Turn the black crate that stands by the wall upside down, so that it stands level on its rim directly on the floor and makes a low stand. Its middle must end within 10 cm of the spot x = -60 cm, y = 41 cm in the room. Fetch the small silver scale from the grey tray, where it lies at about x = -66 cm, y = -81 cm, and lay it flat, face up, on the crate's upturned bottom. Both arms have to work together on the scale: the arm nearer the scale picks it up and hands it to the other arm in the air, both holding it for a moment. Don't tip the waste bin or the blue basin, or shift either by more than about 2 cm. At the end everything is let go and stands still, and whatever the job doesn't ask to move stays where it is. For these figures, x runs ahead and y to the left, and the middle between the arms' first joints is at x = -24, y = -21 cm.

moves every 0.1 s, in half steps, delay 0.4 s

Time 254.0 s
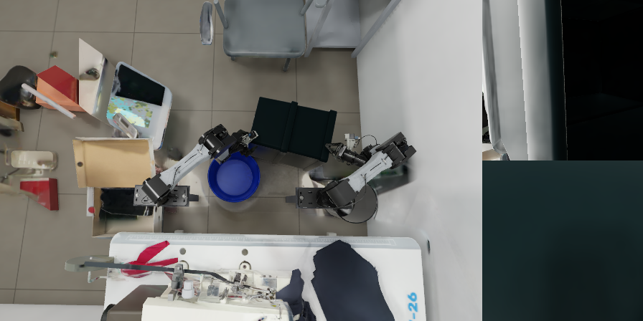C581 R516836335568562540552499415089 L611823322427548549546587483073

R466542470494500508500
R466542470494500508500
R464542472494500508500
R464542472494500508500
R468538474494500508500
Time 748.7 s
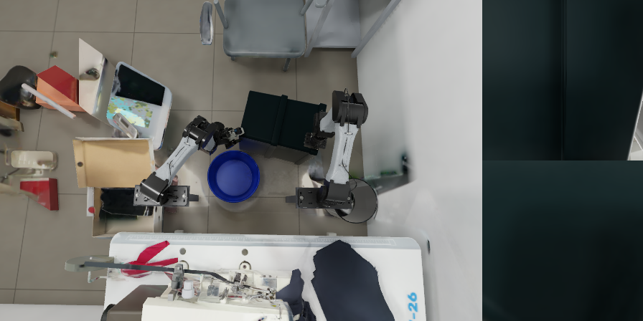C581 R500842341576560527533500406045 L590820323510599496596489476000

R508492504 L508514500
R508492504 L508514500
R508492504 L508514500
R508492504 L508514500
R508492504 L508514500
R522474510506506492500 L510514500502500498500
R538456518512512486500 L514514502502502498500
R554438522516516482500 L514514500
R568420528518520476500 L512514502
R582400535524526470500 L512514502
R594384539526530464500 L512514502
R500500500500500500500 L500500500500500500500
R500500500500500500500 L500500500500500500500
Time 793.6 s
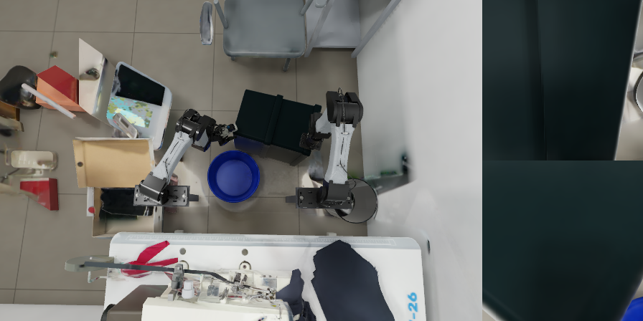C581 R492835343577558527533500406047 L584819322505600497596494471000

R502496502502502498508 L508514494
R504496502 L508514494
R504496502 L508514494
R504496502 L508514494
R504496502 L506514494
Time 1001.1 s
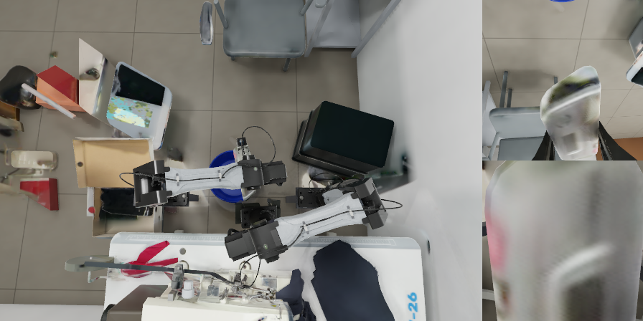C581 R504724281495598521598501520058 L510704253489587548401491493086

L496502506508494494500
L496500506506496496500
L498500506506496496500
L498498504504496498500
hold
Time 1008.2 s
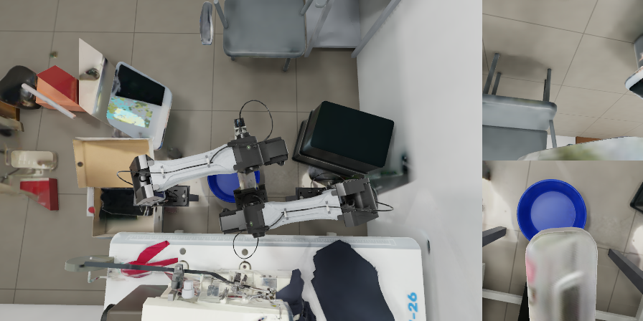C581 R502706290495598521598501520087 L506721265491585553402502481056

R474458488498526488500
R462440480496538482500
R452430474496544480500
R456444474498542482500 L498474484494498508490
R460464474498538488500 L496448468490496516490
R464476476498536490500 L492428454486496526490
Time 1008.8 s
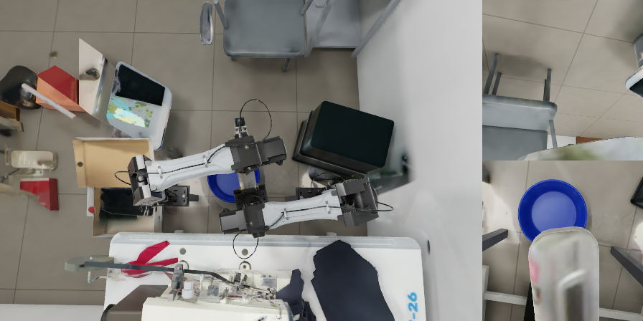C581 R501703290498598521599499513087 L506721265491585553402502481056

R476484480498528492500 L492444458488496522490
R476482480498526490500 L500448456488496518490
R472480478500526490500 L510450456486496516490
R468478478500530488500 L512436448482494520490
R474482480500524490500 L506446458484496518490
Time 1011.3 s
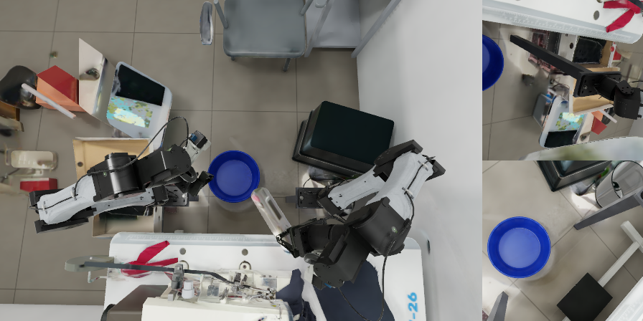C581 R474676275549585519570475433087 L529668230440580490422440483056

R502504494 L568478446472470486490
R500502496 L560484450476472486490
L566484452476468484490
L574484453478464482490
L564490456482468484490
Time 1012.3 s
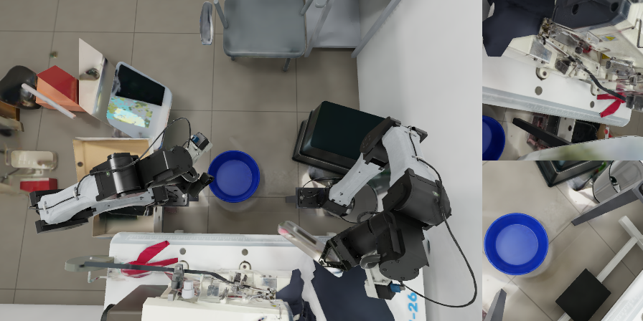C581 R474678274549586517569474432087 L552658219454573448424438480056

L602498471496444480490
L598500479498446480490
L598500485500446482490
L600502491502444484490
L602504495504442486490
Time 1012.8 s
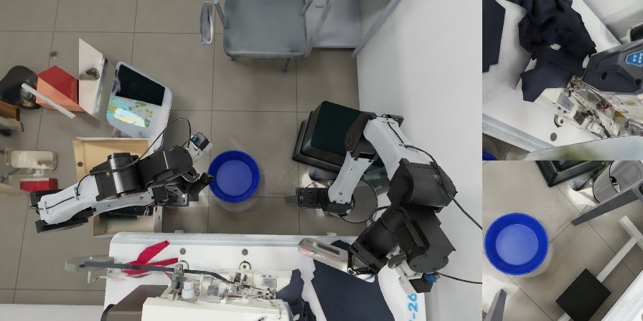C581 R474678274549586517569474432087 L568655216478570432429441462056

L600506501506442488490
L600506505508444490490
L600508511508444492490
L600510513508444494490
L596512513508446496490
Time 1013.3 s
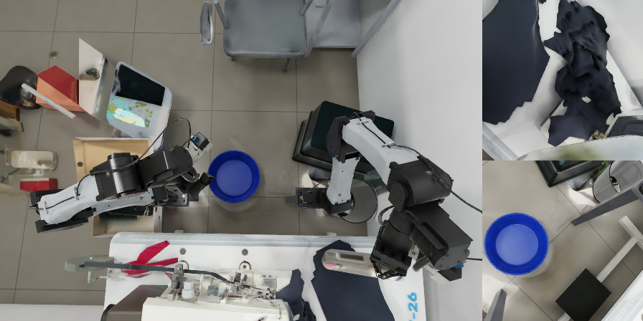C581 R474678274549586517569474432087 L583655215506570429443444440056

L596514513508448500490
L598516517508446502490
L602518521508446504490
L600520527506446504490
L598522531504446506490
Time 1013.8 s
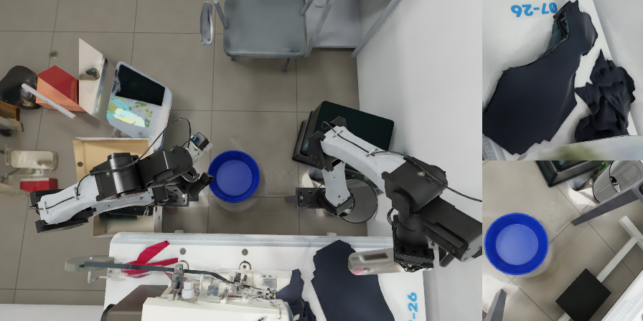C581 R474678274549586517569474432087 L598655220532570437467446423056

L596526537504446508490
L596534543502446512490
L598536549500444514490
L596536555498444516490
L592538561496444516490
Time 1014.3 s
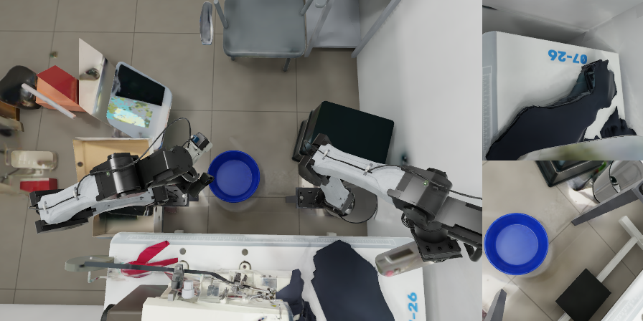C581 R474678274549586517569474432087 L611655225550570448491445417056

L588538565492444514490
L564534546494460512490
L560534550494460512490
L566538560490456512490
L560534554492460510490
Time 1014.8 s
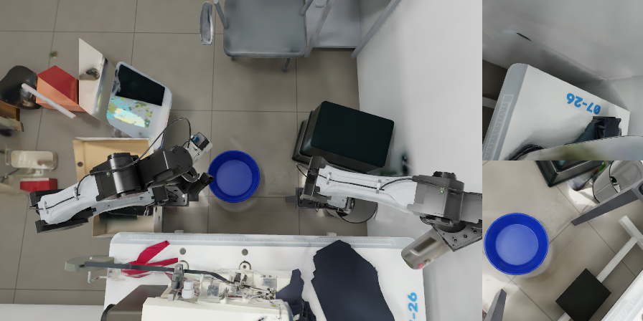C581 R474678274549586517569474432087 L627657235562571467524442422056

L556538560492460512490
L558540568488456512490
L554538562490460512490
L552542568488460512490
L551544574486458512490
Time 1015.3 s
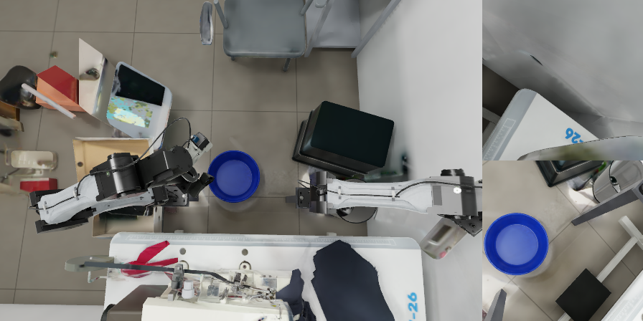C581 R474678274549586517569474432087 L636659244566571477542439433056

L548542570488462510490
L543548574488462512490
L541550580484460512490
L539548578486460510490
L537552582484460512490
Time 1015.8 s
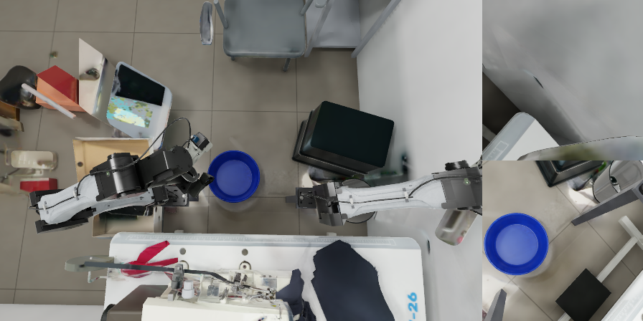C581 R474678274549586517569474432087 L644662256569571487556436448056

L533556586482460512490
L531556586482460510490
L527560588482462510490
L525562588480462510490
L523564590480462510490
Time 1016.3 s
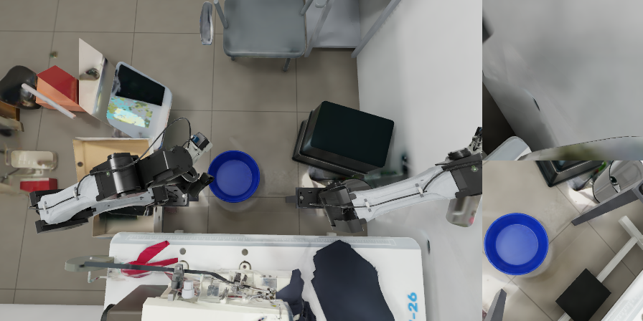C581 R474678274549586517569474432087 L649665267570572495566434464056

L519570590480462510490
L513574590478462510490
L511574592478462510490
L508562568482472510490
L506566564480472508490
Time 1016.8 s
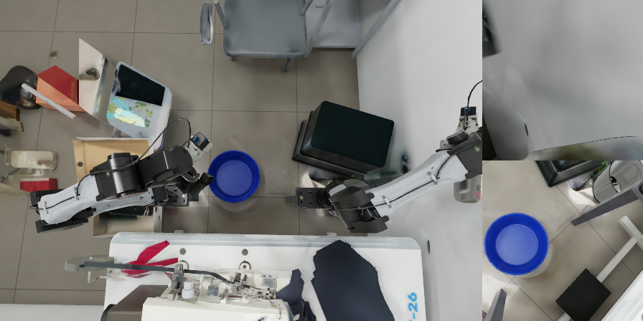C581 R474678274549586517569474432087 L654670283569572504572432485056

L504572570480472508490
L503580584476466508490
L502576568480472510490
L498580562478472510490
L496582564478472508490
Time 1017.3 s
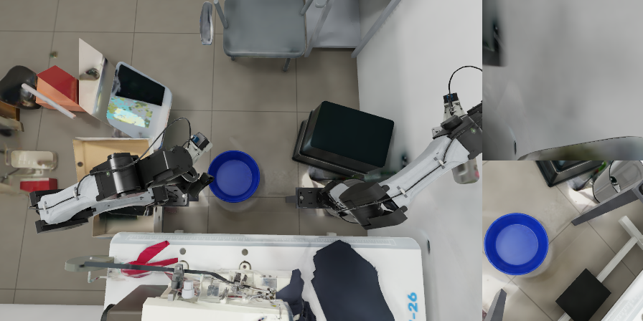C581 R474678274549586517569474432087 L656678296566574509574433503056

L493590576476470508490
L492584560478474510490
L490588554476474510490
L490590554476474506490
L488596560476472506490
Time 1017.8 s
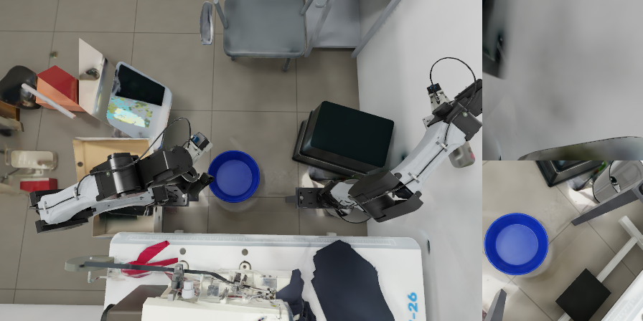C581 R474678274549586517569474432087 L657686309564576512573435519056

L486592548476476510490
L486586536476480510490
L488576532480482506490
L488572530482482504490
L486570526482484506490
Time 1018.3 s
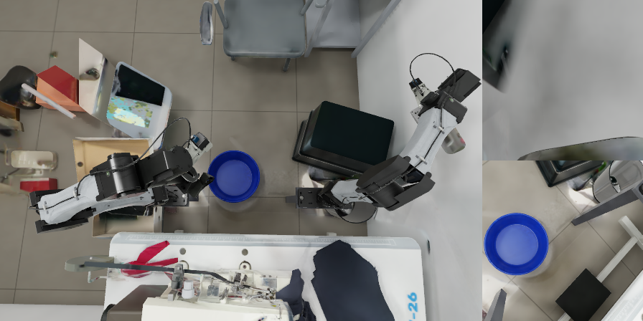C581 R474678274549586517569474432087 L656697320562578513571438535056

L486568518482484508490
L488562516484486506490
L490556516486486506490
L488556514486488506490
L488558514486488506490
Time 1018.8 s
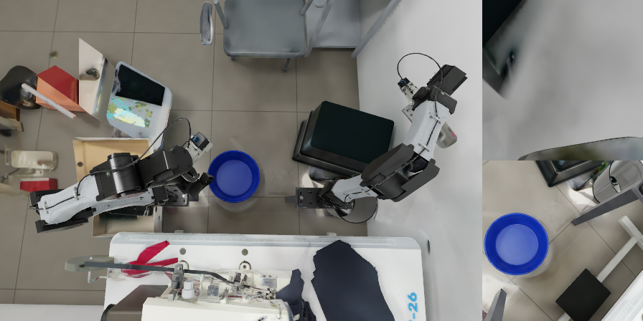C581 R474678274549586517569474432087 L655706326559580511569443545056

L488556514486488506490
L486554512486488506490
L488548508486490506490
L488544506488490506490
L490540504490490504490
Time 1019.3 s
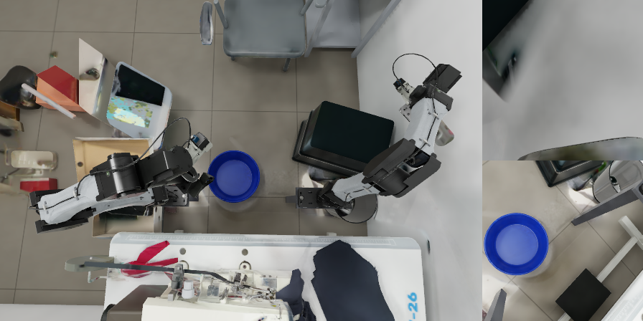C581 R474678274549586517569474432087 L655709329559580510568445548056

L490538504490492504490
L490540504490492504490
L488540502490492506490
L490536502492492506490
L492524502494494504490
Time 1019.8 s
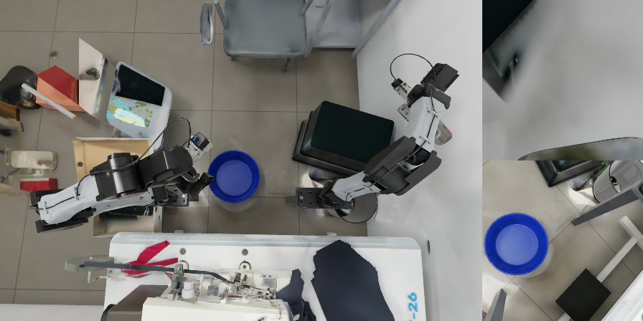C581 R474678274549586517569474432087 L654710329558581510567446550056

L496510504
L498502504
hold
hold
hold
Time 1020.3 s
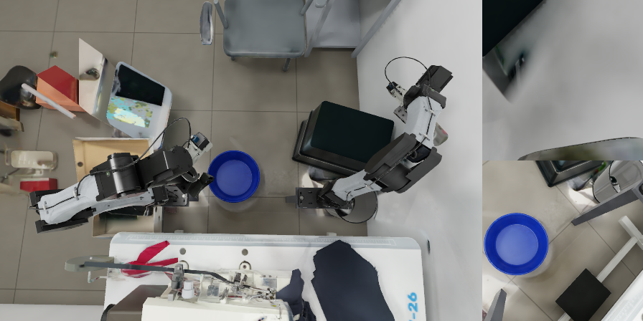C581 R474678274549586517569474432087 L653715329557582508566449555056

hold
hold
hold
L494526514494496502490
L490552528488490502490
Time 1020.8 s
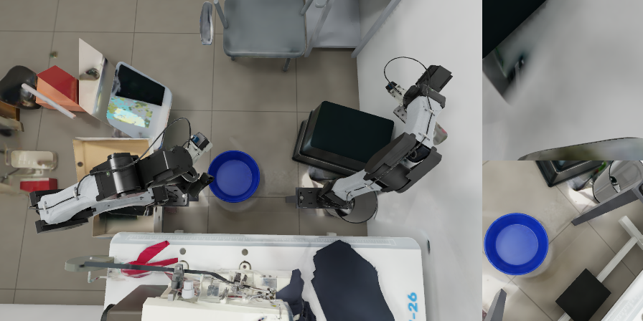C581 R474678274549586517569474432087 L653715330556582508566449555056

L484574538482484502490
L484558526484486502490
L486556520484488500490
L488556522484488498490
L484570528480486498490
L484558518480488500490
L486556516482488498490
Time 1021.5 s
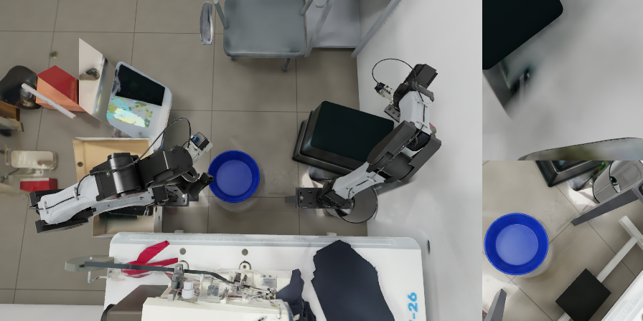C581 R474678274549586517569474432087 L650725335553584508563454563056

L492552520484488496490
L488562524482486496490
L488552516484490498490
L490550518486490496490
L494546524488490494490
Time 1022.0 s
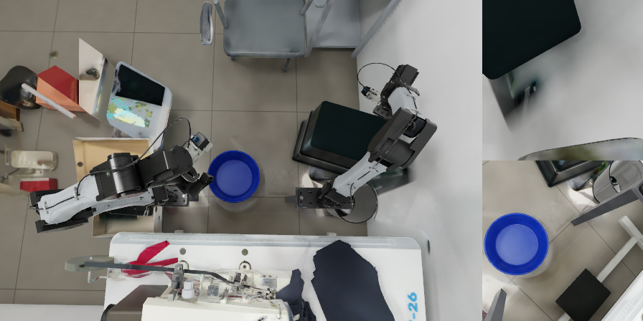C581 R474678274549586517569474432087 L646740341551586504557463573056

L490558526484488494490
L494546522486490496490
L496544522488490494490
L500544526490490494490
L496556530488490494490
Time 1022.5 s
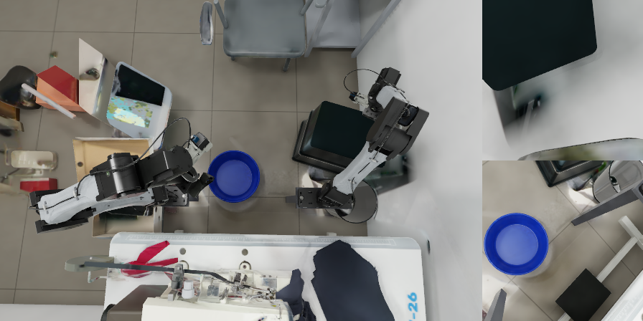C581 R474678274549586517569474432087 L642753343549587500552471580056

L496544520488492494490
L494548514488492494490
L498552514488492494490
L496562518488492494490
L496548512488494494490
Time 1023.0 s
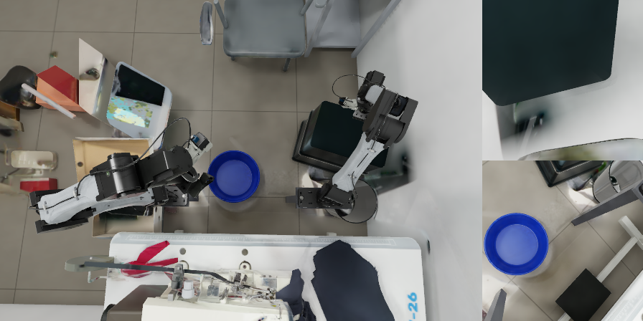C581 R474678274549586517569474432087 L638769345548588494545482588056

L494550506488494494490
L496552506488492492490
L494562506488492492490
L494550500488492494490
L494544496488494494490
